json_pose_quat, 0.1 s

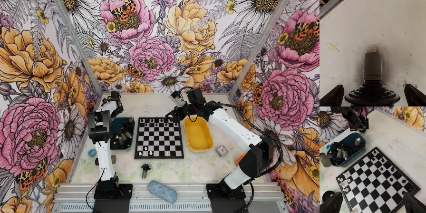R 352 -14 260, 36 68 -64, 78 -59 -20, 92. L 508 410 31, 30 37 -88, 76 -65 -1, 88. Camera -129 61 887, 64 -1 -77, 0 -100 1
{"right": {"position": [0.352, -0.014, 0.260], "rotation": [0.267, -0.829, -0.364, -0.332], "gripper": 0.092}, "left": {"position": [0.508, 0.410, 0.031], "rotation": [0.108, -0.882, -0.404, -0.218], "gripper": 0.088}}

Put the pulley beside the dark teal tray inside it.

{"right": {"rotation": [0.266, -0.828, -0.365, -0.332]}, "left": {"position": [0.508, 0.413, 0.029], "rotation": [0.099, -0.884, -0.403, -0.217]}}
